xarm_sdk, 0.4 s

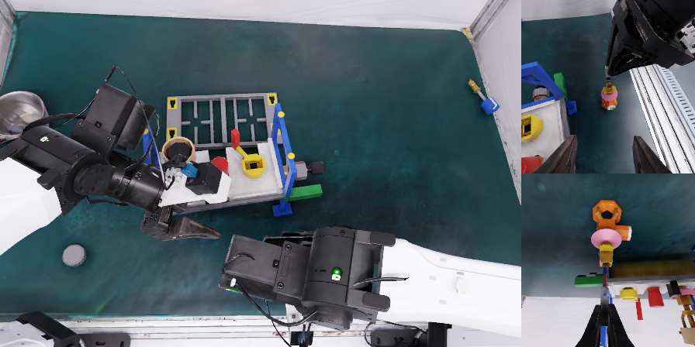R 147 -61 156, 50 -1 -87, 2 100 0, 8. L 179 57 196, -15 -82 -56, -98 19 -1, 49. Camera -14 21 724, 44 -5 -90, -2 -100 5
right.set_servo_cartesian([146.5, -60.8, 156.1, -179.8, 30.1, 178.8])
right.set_gripper_position(74)
left.set_servo_cartesian([179.4, 57.5, 196.0, -178.5, -56.2, -102.1])
left.set_gripper_position(448)

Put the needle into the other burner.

right.set_servo_cartesian([142.4, -60.6, 137.2, -180.3, 30.6, 179.1])
right.set_gripper_position(0)
left.set_servo_cartesian([179.3, 57.4, 196.1, -178.6, -56.3, -102.1])
left.set_gripper_position(455)
